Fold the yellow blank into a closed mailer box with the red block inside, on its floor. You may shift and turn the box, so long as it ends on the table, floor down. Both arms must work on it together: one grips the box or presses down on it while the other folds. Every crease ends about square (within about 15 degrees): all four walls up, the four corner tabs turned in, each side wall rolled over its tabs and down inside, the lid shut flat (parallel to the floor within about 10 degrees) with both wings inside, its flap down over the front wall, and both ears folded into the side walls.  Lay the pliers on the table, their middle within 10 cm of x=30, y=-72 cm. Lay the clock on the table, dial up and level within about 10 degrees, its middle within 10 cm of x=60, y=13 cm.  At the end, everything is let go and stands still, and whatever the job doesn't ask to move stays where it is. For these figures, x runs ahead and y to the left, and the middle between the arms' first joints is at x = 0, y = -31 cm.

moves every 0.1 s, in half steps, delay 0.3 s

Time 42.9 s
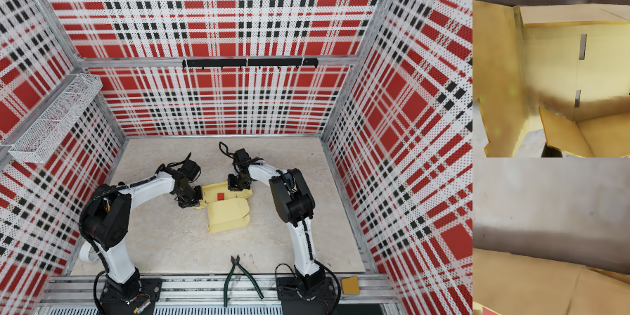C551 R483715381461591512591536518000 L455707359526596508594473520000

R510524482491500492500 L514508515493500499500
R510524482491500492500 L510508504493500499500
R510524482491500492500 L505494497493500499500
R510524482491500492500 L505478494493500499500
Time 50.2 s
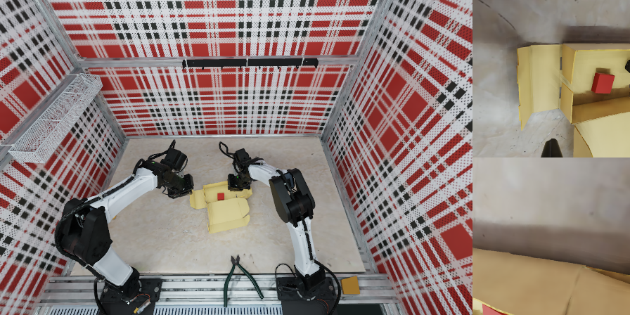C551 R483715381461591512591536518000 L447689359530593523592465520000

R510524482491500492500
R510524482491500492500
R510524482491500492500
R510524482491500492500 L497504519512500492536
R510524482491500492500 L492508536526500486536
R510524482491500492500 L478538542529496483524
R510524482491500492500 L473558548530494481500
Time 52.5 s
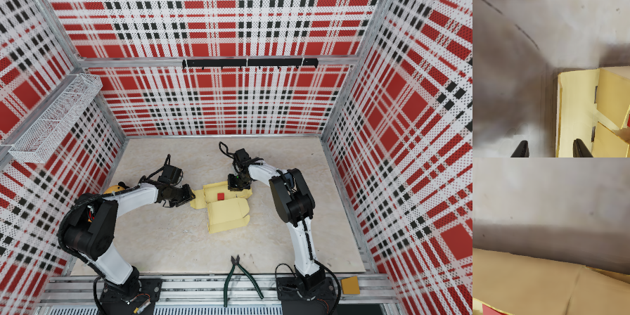C551 R483715381461591512591536518000 L444709362536587533588457520036

R510524482491500492500
R510524482491500492500 L499498501501500501464
R510524482491500492500 L499498501501500501464
R510524482491500492500 L500498500501500501485
R512526481491500492500
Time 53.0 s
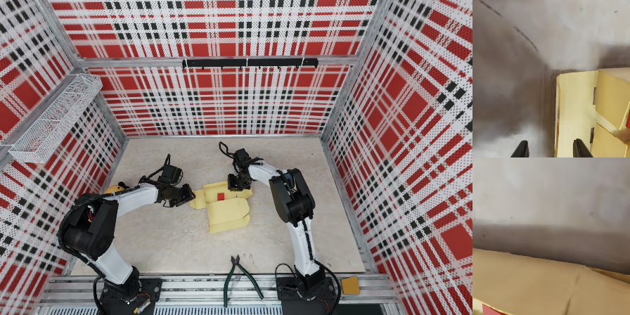C551 R483715381461591512591536518000 L444709363536587533588456520015

R512524481491500492500
R513524482491500492500
R512524481491500492500
R512524481491500492500
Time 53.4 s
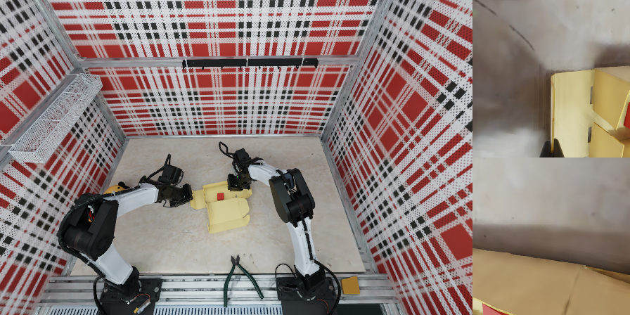C551 R483715381461591512591537518000 L444709362536587533588456519002

R513524482491500492500
R513524482491500492500
R512524481491500492500 L487494494491496522499
R512524481491500492500 L477490487486492543499
R513524482491500492500 L479476487480492562499
R513524482491500492500 L481474486476494575499
R513524482491500492500 L485474490476496581499
R513524482491500492500 L490472491477496584499
R513524482491500492500 L498476496480498576499
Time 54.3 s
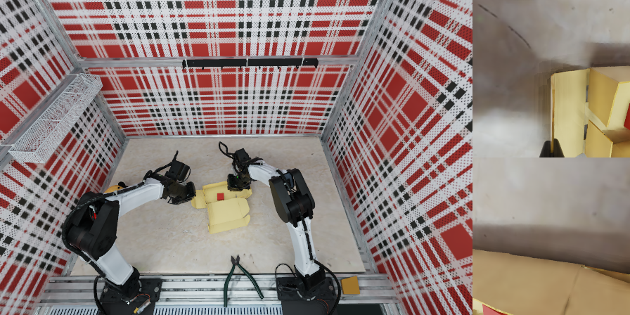C551 R482715381461591512591537518000 L447704363517594529595476521002

R513524482491500492500 L506478500483498570499
R513524482491500492500 L507490501489500552499
R513524482491500492500 L510500506492502536499
R513524482491500492500 L500504503496502520499
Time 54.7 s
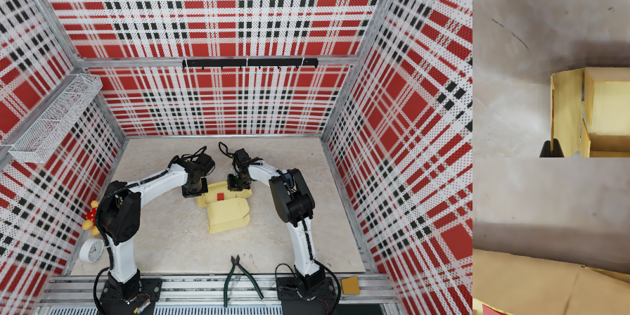C551 R482715381461591512591537518000 L453700364484597520597512521002

R513524482491500492500 L499504501499502513499
R513524482491500492500 L497504503499502507499
R513524482491500492500 L499504504500502506499
R513524482491500492500 L499504504500502506499
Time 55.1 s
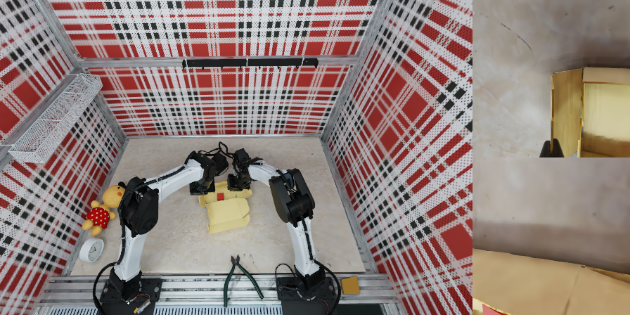C551 R482715381461591512591536518000 L454699365472594518595524521002

R513524482491500492500 L499504504500502506499
R513524482491500492500 L499504504500502506499
R513524482491500492500 L499504504
R513524482491500492500 L500502506
R513524482491500492500 L502502504
R513524482491500492500 L502500504
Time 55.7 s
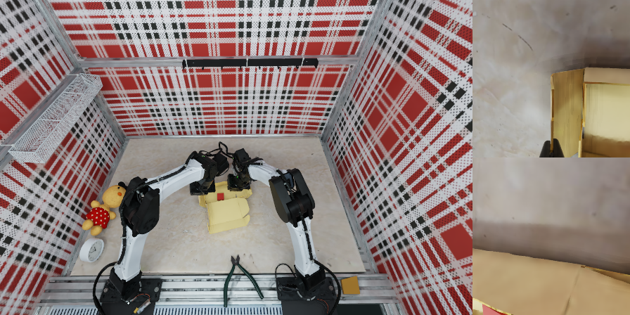C551 R483715381461591512591536518000 L454700365470594517594527520002

R513524482490500494500
R513524482491500492500
R513524482491500492500 L501500501500500500540
R513524482490500494500 L501500501500500500540
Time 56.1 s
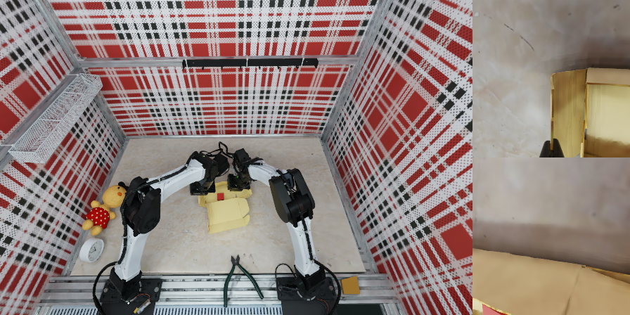C551 R483715381461591512591536518000 L454700365469594517594527520002

R513524482490500494500 L501500499499500499533
R513524482491500492500 L498502490494500500508
R513524482491500492500 L498502487
R513524482490500494500 L498502487
R513524482491500492500 L498502490
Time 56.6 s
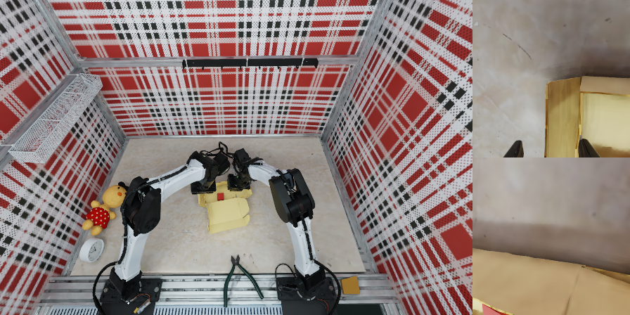C551 R483715381461591512591536518000 L455700367469593521594526521047

R513524482491500492500 L500502492
R513524482491500492500 L521498503495502463500
R513524482490500494500 L545494516497502428500
R513524482490500494500 L545496521508504413500
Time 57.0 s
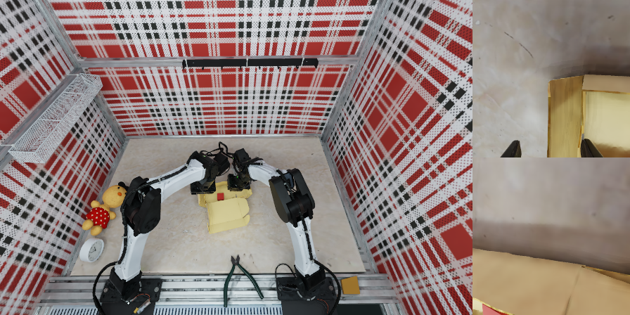C551 R483715381461591512591536518000 L454700366469593519594527520047

R513524482491500492500 L537482530520500411500
R513524482491500492500 L543474530526500419500
R513524482490500494500 L553476528526502429500
R513524482490500494500 L558486528521502444500
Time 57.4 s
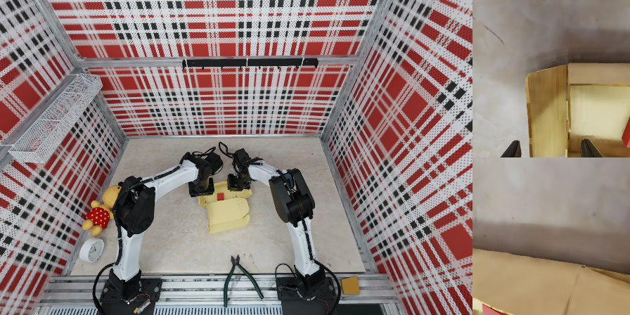C551 R483715381461591512591536518000 L456704364500599515598497521047

R513524482491500492500 L555494525514500454500
R513524482491500492500 L551486527513500464500
R513524482490500494500 L545480524512498471500
R513524482490500494500 L525478517507496483500
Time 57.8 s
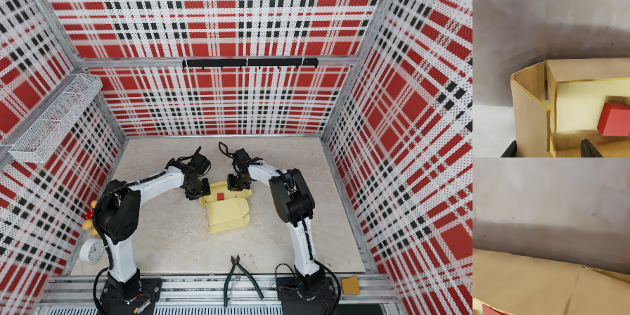C551 R483715381461591512591536518000 L460706365520596519595476521047

R513524482491500492500 L510480509505496491500
R513524482491500492500 L497462503500496508500
R513524482491500492500 L488444495494498524500
R513524482491500492500 L489420501496498529500
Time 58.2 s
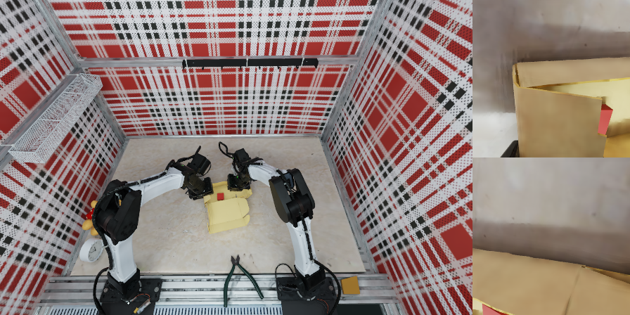C551 R483715381461591512591536518000 L463706366526594520593470521047

R513524482490500494500 L484420499496500531500
R513524482490500494500 L454448489496498529500
R513524482491500492500 L430472486497498527500
R513524482491500492500 L433512486496496523500
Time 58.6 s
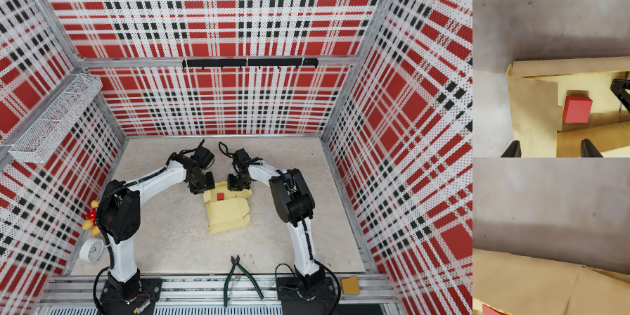C551 R483715381461591512591536518000 L465694368518596520596478519047

R513524482491500492500 L444530493500496518500
R513524482491500492500 L469536505503496511500
R513524482491500492500 L494538513505496507500
R513524482491500492500 L511536521509498502500
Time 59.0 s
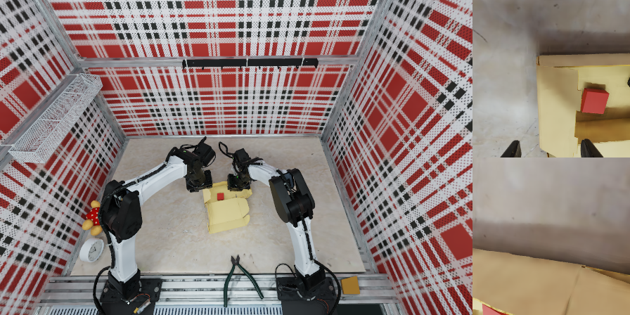C551 R483715381461591512591536518000 L457695364505599515598492521047

R513524482490500494500 L517544520507498501500
R513524482490500494500 L514548515506498500500
R513524482491500492500 L511546512507498498500
R513524482491500492500 L505542510506496500500
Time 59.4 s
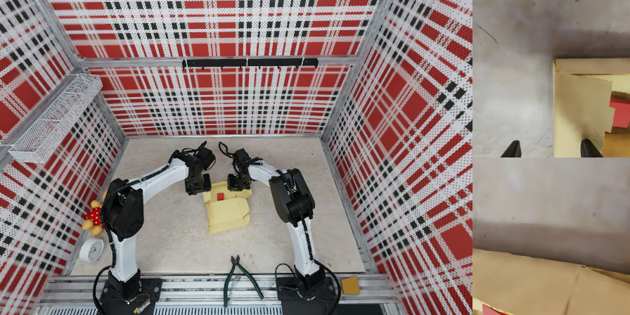C551 R483715381461591512591536518000 L458700366503599515598494520047

R513524482491500492500 L502540507504496498500
R513524482490500494500 L500534506
R513524482490500494500 L496530502503496500500
R513524482491500492500 L497520503
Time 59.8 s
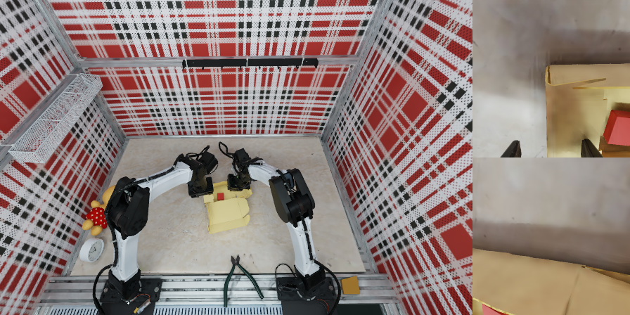C551 R483715381461591512591536518000 L459706366503599515598494520047

R513524482491500492500 L496514504
R513524482491500492500 L496510504
R513524482491500492500 L497510503
R513524482490500494500 L497508503
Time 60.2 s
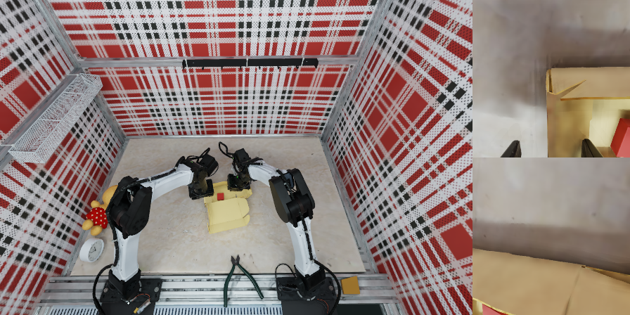C551 R483715381461591512591536518000 L459709366502599515598494520047

R513524482491500492500 L497508503
R513524482491500492500 L497506503
R513524482490500494500 L497504503
R513524482490500494500 L497502503
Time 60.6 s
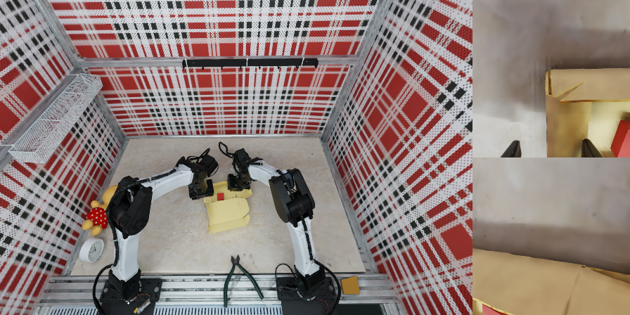C551 R483715381461591512591536518000 L458709366503599516598494521047

R513524482491500492500
R513524482491500492500
R513524482490500494500
R513524482490500494500
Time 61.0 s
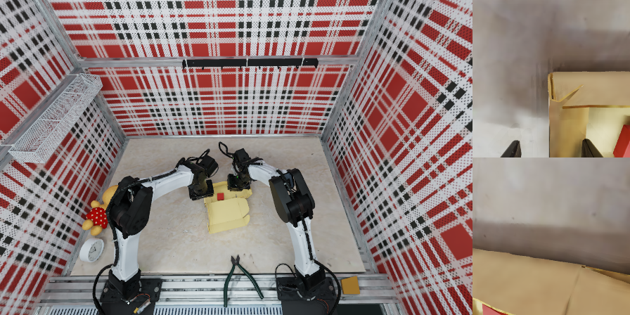C551 R483715381461591512591536518000 L458710366502599517597494521047

R513524482491500492500
R513524482491500492500 L502498507500500503460
R513524482490500494500 L504498514500502506460
R513524482491500492500 L502502513500500506479
R513524482491500492500 L502506510499500504500
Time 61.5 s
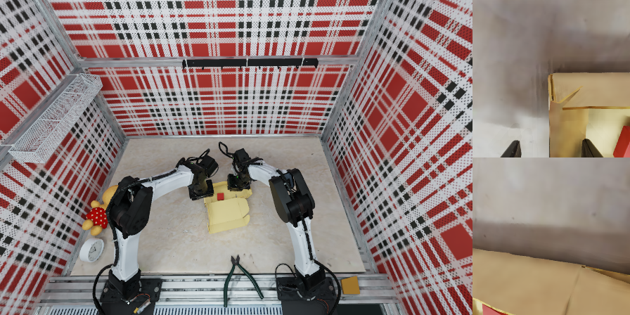C551 R483715381461591512591536518000 L458710366502599517597494521028

R513524482491500492500 L502506507
R513524482490500494500 L502504507
R513524482490500494500 L502504507
R513524482491500492500 L502504507
